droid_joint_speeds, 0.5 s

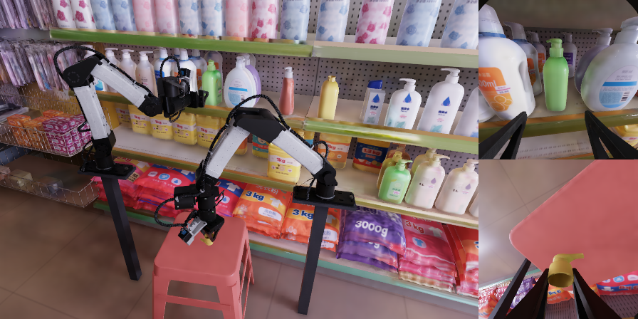R joints 111 139 83 -34 0 -38, -142 -44 24, 1 -1 -100, 51 86 -1, 33. L joints -71 84 41 43 -58 0, 259 112 404, 97 -23 0, -23 -97 1, 85. Camera -844 -299 774, 84 18 -51, 21 -98 0

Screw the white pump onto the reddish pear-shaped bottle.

[-0.03, -0.27, -0.30, 0.33, 0.05, -0.01, 0.73, -0.10, -0.23, -0.30, 0.06, 0.26, -0.21, 0.33]
